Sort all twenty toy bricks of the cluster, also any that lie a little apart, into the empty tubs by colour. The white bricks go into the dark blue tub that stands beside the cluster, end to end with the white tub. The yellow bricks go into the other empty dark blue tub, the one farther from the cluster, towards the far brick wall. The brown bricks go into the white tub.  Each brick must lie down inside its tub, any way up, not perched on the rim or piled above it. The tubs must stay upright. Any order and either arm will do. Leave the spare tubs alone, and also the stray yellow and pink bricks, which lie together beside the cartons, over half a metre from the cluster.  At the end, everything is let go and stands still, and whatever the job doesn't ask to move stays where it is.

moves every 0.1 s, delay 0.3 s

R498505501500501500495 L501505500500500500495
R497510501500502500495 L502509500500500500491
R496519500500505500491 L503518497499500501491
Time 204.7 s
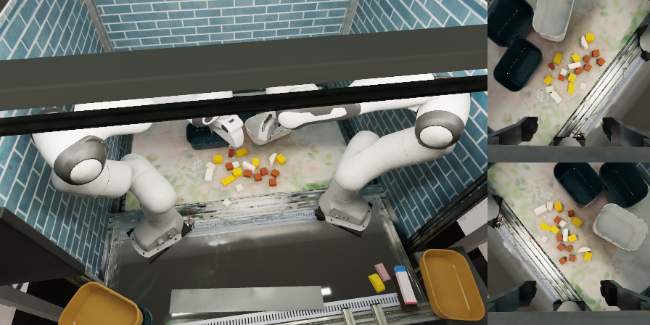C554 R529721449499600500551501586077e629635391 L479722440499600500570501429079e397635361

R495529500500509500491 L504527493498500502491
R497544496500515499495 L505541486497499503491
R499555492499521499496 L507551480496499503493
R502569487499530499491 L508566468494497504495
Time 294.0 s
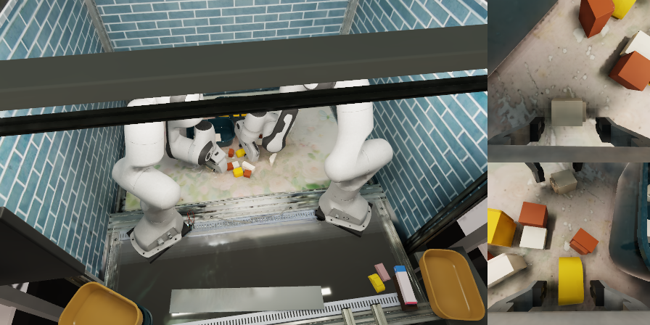C554 R499791481478597504459487590052e571654459 L458793458499600500580501440063e442642422

R494508502499500501491 L502511507500500500491
R497505501499500501492 L501510505500500500495
R499501501500500501495 L500507502500500500495
R501498500 L499503500
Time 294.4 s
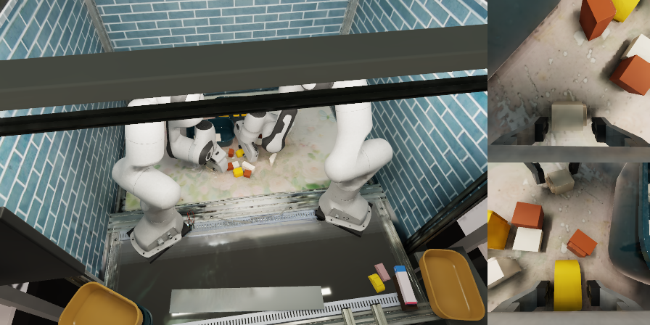C554 R497793481476597503459487591044e570656460 L459794460500600500580501441054e443643423

R502497500
R502497499 L499497500
R502497499 L499497500
R502497499 L499497500
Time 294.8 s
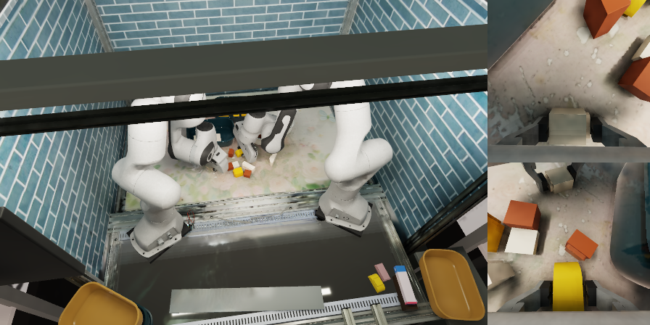C554 R497794482475597503460487591038e569658461 L459797460499600500581501441046e444645426

R502497499500500499495 L499496499500501500495
R503496499500500499495 L499496498500501500495
R504491497500500499491 L498490496500500500495
R506487496500500499491 L497485494500500500491
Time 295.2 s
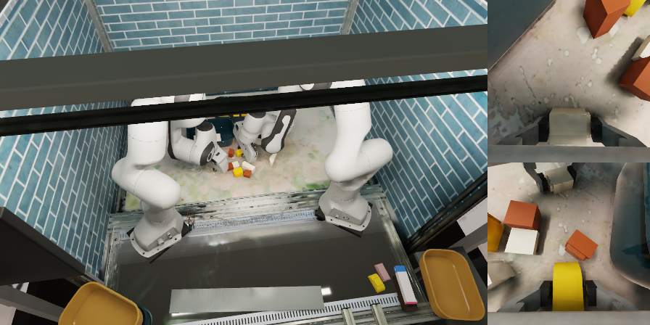C554 R497794482475597503460487591036e569658461 L459797461499600500580501441045e444645426

R507478495500500499495 L496475492500500500495
R509470495500501499495 L494466490500500500495
R512457498500501498495 L493453495499497500495
R514448501500501497506 L493443501499495500506
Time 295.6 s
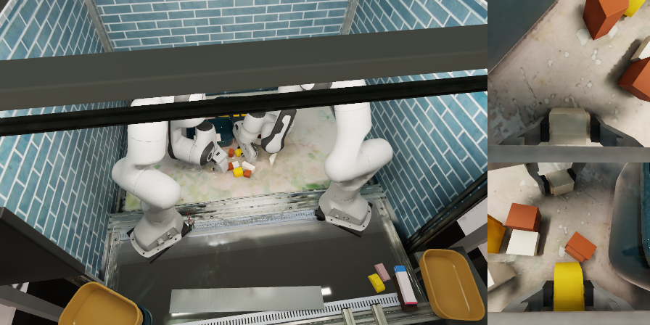C554 R496793481474597503459486590032e571656461 L459796461500600501580501441042e443644424

R515445518500503495500 L492440521499486500500
R517447534499505493500 L491442539500477500500
R517463556499507492500 L490459559500469500500
R514479571498509491500 L490476575499465501500
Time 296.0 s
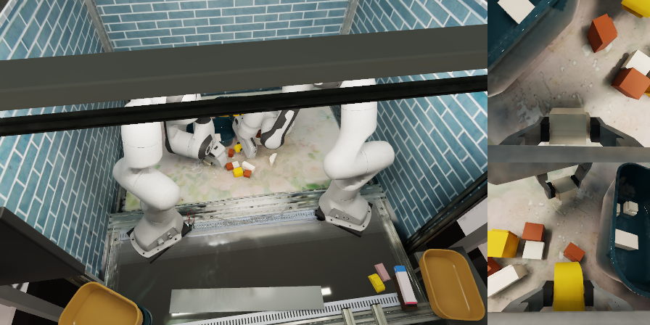C554 R496780482474596503462486591032e579650458 L457785465499600501583501444042e438638416

R509492580496510492500 L489494583498463502500
R504500582494511492500 L488507586497462502500
R500506582492511493500 L487518583497463503500
R498511582491511494500 L487523580497465504500
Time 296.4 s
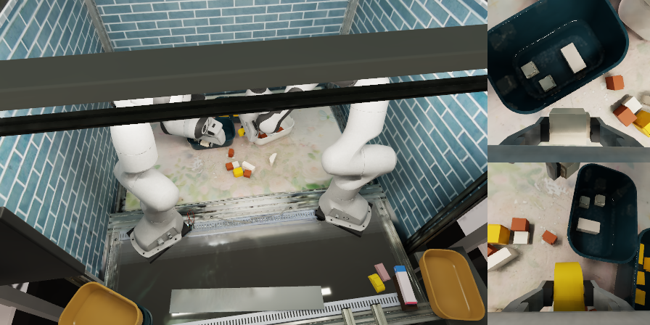C554 R502769501483598508470487595032e587647457 L453771484502600502596498474042e433635412

R496515583491511495500e485545541 L492522561497474504500
R494517583491511495500e480550540 L496517544497482503500
R492517578491510495500 L500510524497489502500
R491515573491509495500 L501504511498493501500
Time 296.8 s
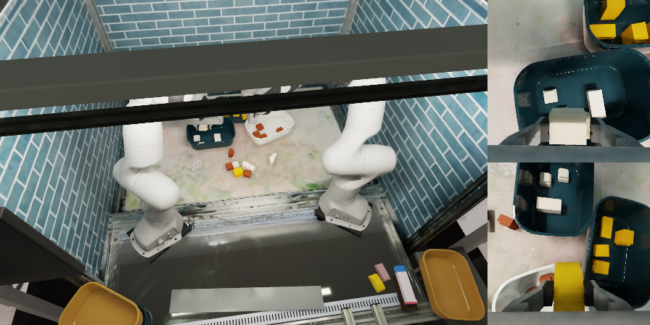C554 R505768527493599508483491598032e586653464 L449774507501600502600499507042e438641423

R488513556492507498500 L501499503498495501500
R486512542492504500500 L501498500498495501500e506501498
R487510523493501501500 L500498500498496501500
R489508510494499501500 L500498500498496501500
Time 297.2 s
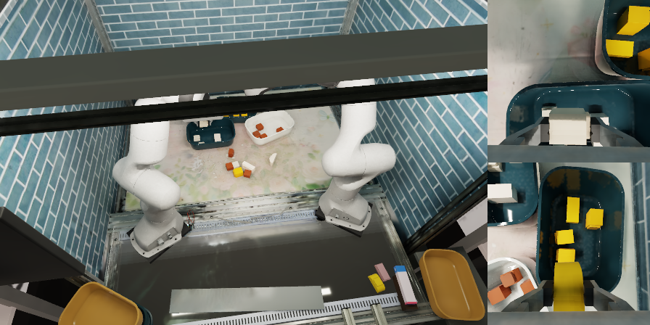C554 R506770549501600505495495600032e582664472 L449778513500600501599500513042e441646429

R491505502495499501500 L502498500499497501500
R493503498495498501500 L503499500
R495502497495498501500 L503500499
R496502498495499501500
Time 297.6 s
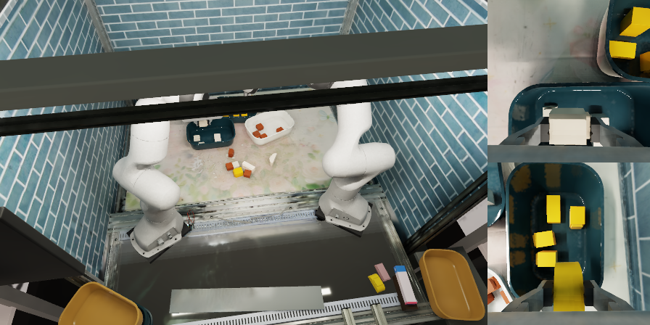C554 R504772556501600503497497600032e579671476 L448777513500600500599500516042e441646429

R497502499496499501500
R497503500497499501500 L498501500
R498503500 L498501500
R499502500
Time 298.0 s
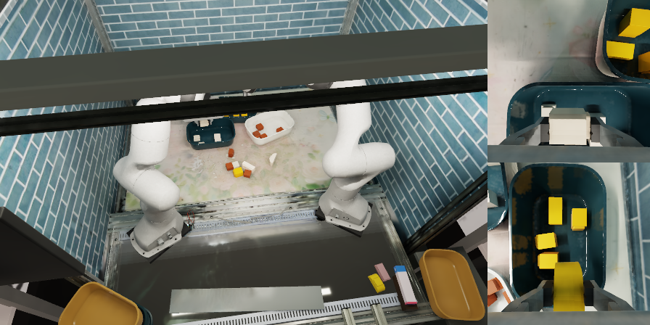C554 R503772555501600500496500600032e578672476 L449777513499600500599501517042e442646429

hold
hold
R500498499
R500498499
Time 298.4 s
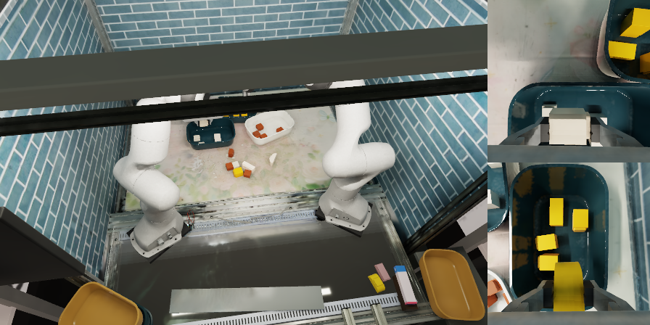C554 R503773555500600499496501600032e578674477 L449777513499600500599501517042e443647429

R501498499
R501498499
R501498499
R501498499
R499509503 L501510505
R497519506 L502520509
R496530506 L502530509
R496539506 L501537509
R496541505 L499538507
R497539506 L497535505
R497530507503499501500 L497525505
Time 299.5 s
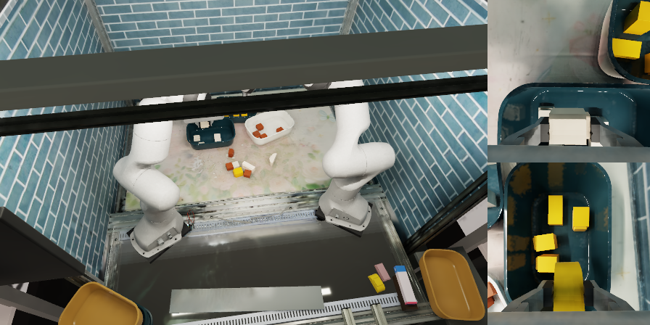C554 R503778555501600497496503600032e577677478 L450782514499600499598501518042e444650432

R498522507504499501500 L498516505
R498513507504499501500 L499507505
R498507507504499501500 L499501505
R499502506504499500514 L499497503501502499514
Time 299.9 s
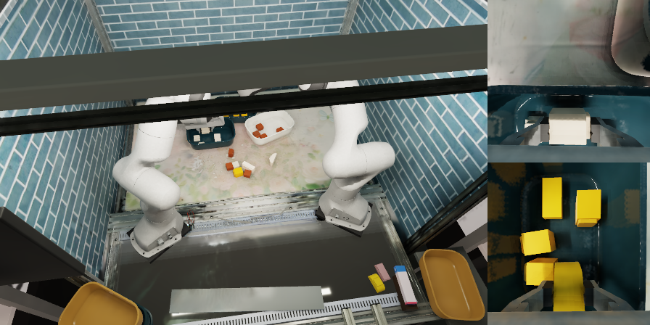C554 R502787554500600495496505600032e576682479 L449792513498600498598502518042e447655437

R499499505504499500512 L499495501501502499514
R500493502504499500507 L498489498501502499511
R502487500504499500500 L498483496
R500477499504499500500 L497473495
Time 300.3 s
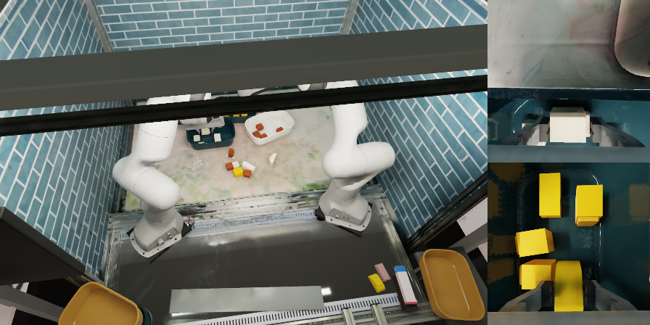C554 R502788555500600496497504600046e575682480 L449792514498600499598502518055e447656437

R499468498504498500500 L497464493
R496462483503497500511 L494448491500504499500
R495459469502496499511 L493435488500506500500
R492469446501495499506 L479436479500516500500
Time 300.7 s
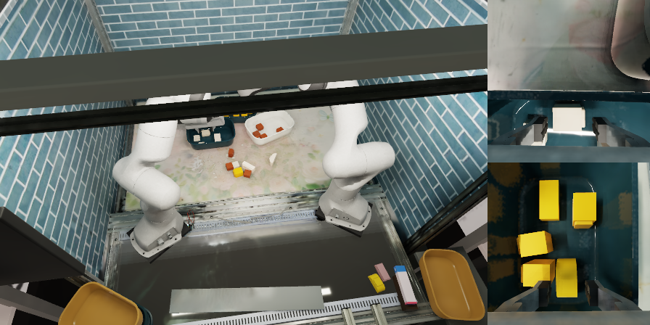C554 R501784556499600498496502600041e575680479 L450789515499600500598501519055e446654435

R491480428500495499500 L465443471500525500500
R492491414500495499500 L447461456499536500500
R493498409501495499500e502451466 L434477446499544500500
R495501408502494500500e499454464 L427489438499549500500
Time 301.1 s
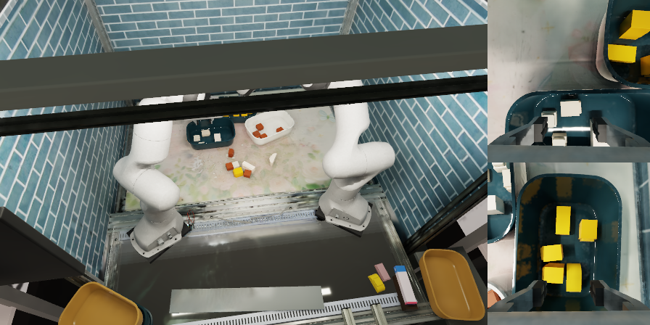C554 R496774547499600498490502600052e575672474 L446774515499600501600501508055e441646428

R495500409503495500500 L425494436500551500500
R494499410503495500500 L431497438501549500500
R493497411503495500500 L439498442502546499500
R493497411502495500500 L458498455502534499500
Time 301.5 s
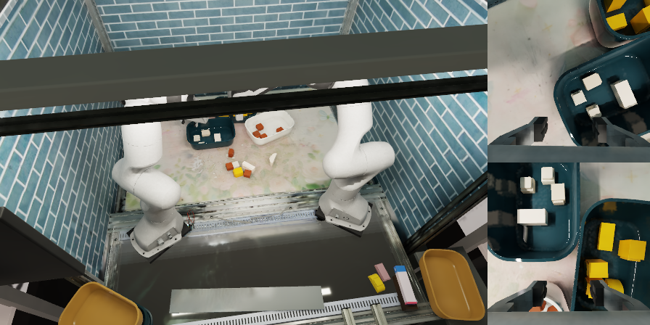C554 R490774521500600497482503598052e574661467 L426770502499600498593500463055e430638420

R492498413503495501500 L474499466502524499500
R492499414503495501500 L490497479502515500500
R492500415503494501500 L498496487502510500500
R492503419503494501500 L501495492502506500500
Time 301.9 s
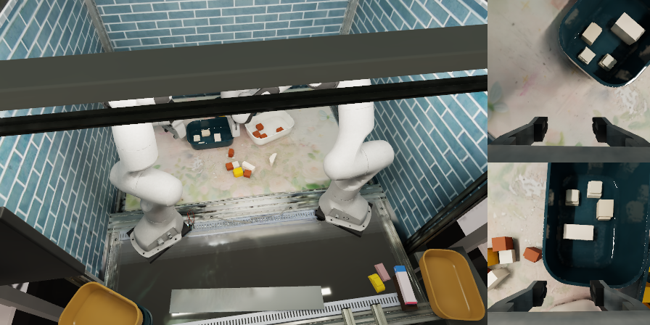C554 R485774495501600496476504597052e571654459 L409772489500600498574499432055e423635415

R491506423504494501500 L501495493502505500500
R494521441504496502500 L501495493502504500500
R498536457504497502500 L501495493502504500500
R504538477503499502500e480513499 L501495493502503500500
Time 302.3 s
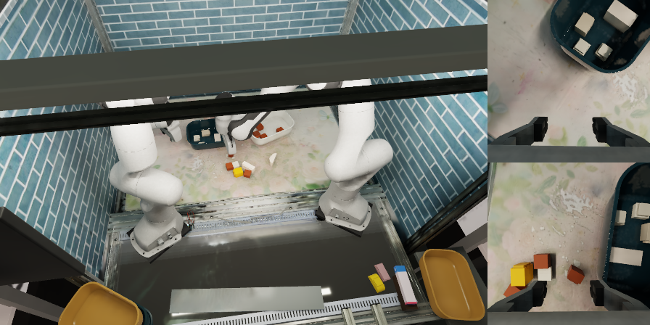C554 R480775470502600496469505595052e567651452 L409772488500600498570499429055e421635414

R507538489e483514504 L500495494
R505527496 L499496496
R503517498 L499498498
R501508497501500503500
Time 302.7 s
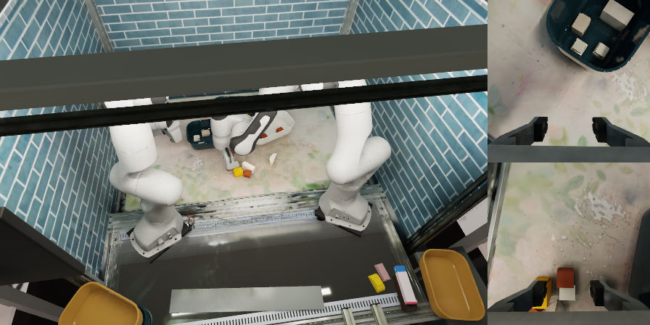C554 R479783459502600498467502594052e562652449 L409772487500600500568500427055e421634413

R499504497502500503500
R499504497502500503500 L500502501
R499504497502500503500 L499502501
R501504496 L499502501
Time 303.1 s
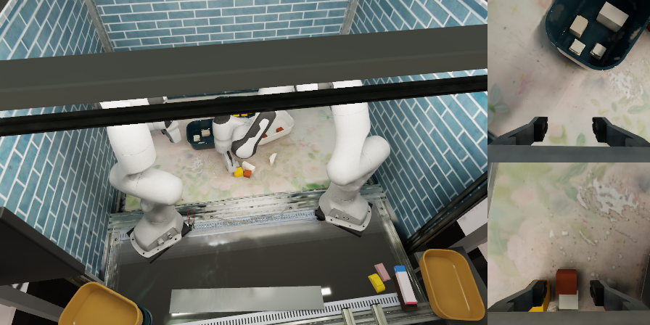C554 R480786459502600498467503594052e560654450 L409770486500600501568500427055e420633411

R502504496 L499502501
R502503497 L499502501
R501502499 L499502501
L499502501
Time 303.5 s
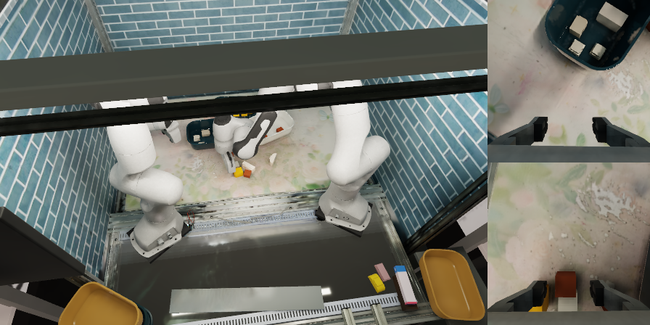C554 R480787459500600499467501594052e560654450 L409770486500600501568500426055e420633411

L499502501
L499502501
R499504501 L499502501
R498509502 L499502501
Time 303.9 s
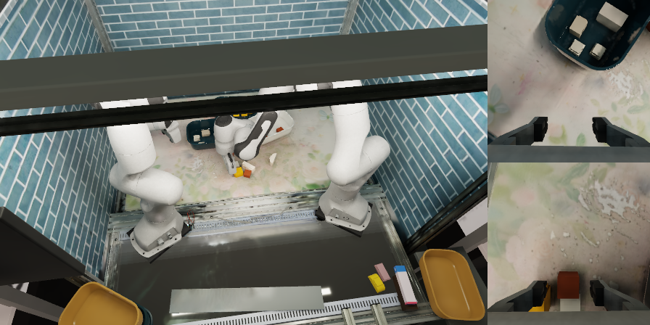C554 R480788459500600499467500594052e560654450 L409771486500600501568500426055e420633411

R498514501 L499502502
R498517501 L499501502
R497517501 L500500502
R496516502 L500500503
R495512502 L500499503
R494509503 L500499502
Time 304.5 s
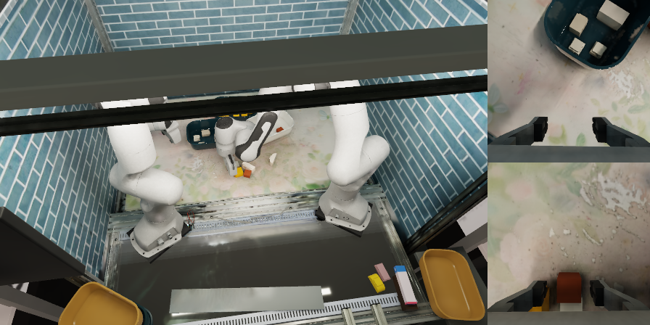C554 R481792458500600500467500594052e559656451 L409771485500600500568500426055e420633411

R494505503
R494502503
R494500503500500500495
R495500503500500500495
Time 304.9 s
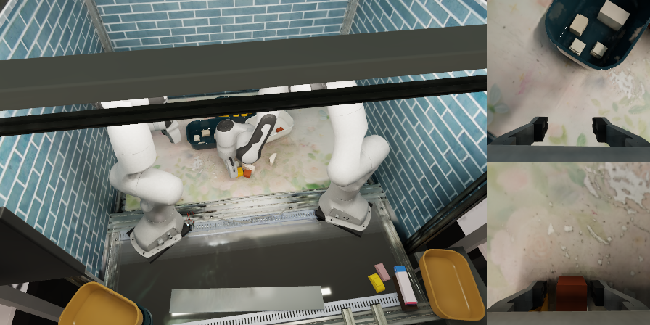C554 R482795458500600499467501594052e557658452 L409771486500600501568501426055e420633411

R495500503500500500491
R496501503500500500492
R497501502500500499495
hold
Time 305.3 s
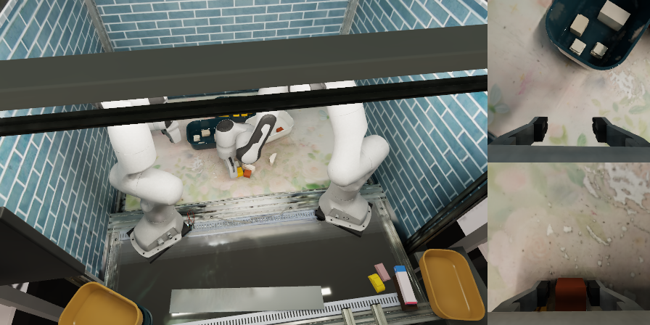C554 R481795458500600499467501594044e557658452 L409771486500600501568501426055e420633411

hold
hold
hold
hold
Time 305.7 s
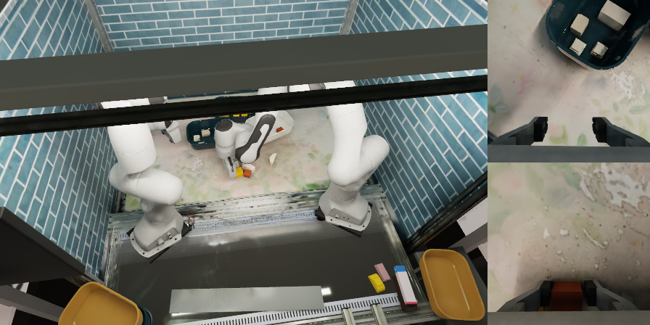C554 R480795459499600499467501594038e556659452 L409771486500600501568501426055e420634411

R501498499500500500495
R501497499500500500495
R503492498500500500491
R505487497500500500491
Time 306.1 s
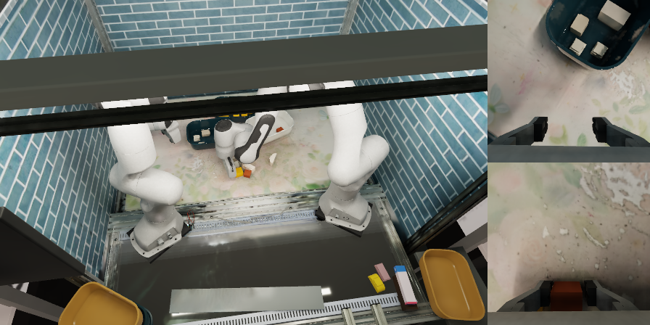C554 R480795459500600499467501594036e556659452 L409771486500600501568501426055e420634411

R506477497500500500495 L503499500500500500519
R508467498500500500491 L505498500500500500519
R511452501500502500495 L514498497500499500512
R514440503499503500495 L523497495
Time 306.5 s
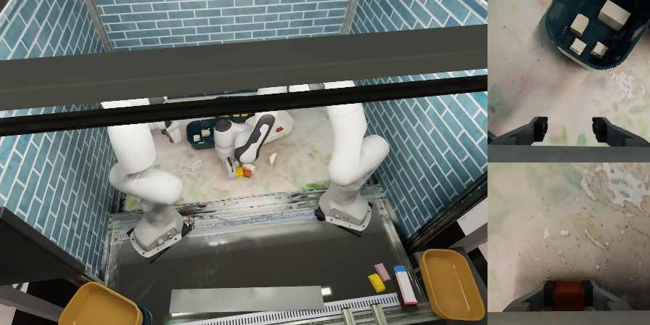C554 R479795458500600499466501594030e557658452 L409771486500600500568501427062e420634411

R525440517499509500495 L538497490500498500500
R535444529500515500506 L549497485500497499500
R547463546500523500500 L566497478501496499500
R555480556500528500500 L578497472501496498500
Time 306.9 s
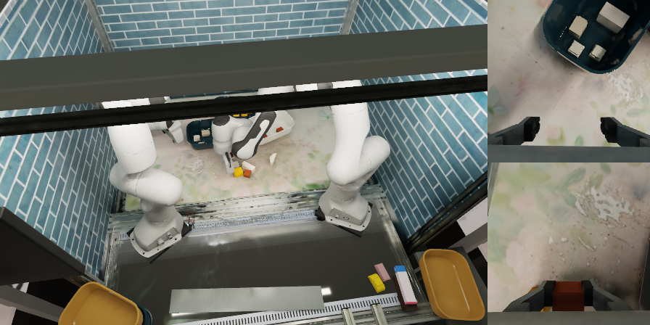C554 R478782460500600499470501595030e562652449 L413771486499600500569501428074e422633411

R560493559499532500500 L586498468502495498500
R561499559499535500500 L588498468502495498500
R559500557499536501500 L586503468503494498500
R557498556499536502500 L584507469503494498500
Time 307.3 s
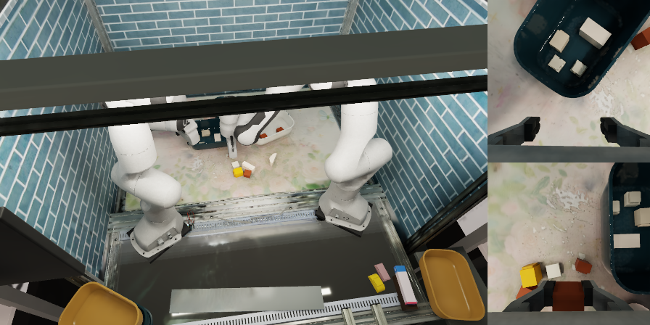C554 R489773477500600500494500600030e571645447 L435772482498600498573500431074e426633410

R555496556500537502500 L581512470502494498500
R554495557501537502500e515495500 L580518472502494498500
R552496558501537503500 L581523475501494499500
R549497559501537503500 L583525479501493499500
